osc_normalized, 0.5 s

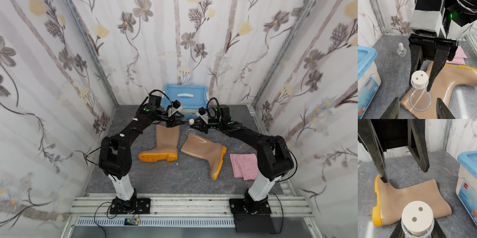R 386 -24 211, 20 93 -30, 97 -23 -5, 31. L 385 35 257, 11 -92 -37, -99 -12 1, 45. Camera -134 51 882, 64 1 -77, 0 -100 -1

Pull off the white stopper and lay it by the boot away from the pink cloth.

[-0.001, 0.004, 0.001, 0.003, -0.007, -0.006, 0.57, -0.002, 0.001, 0.002, 0.000, 0.000, 0.003, 0.05]
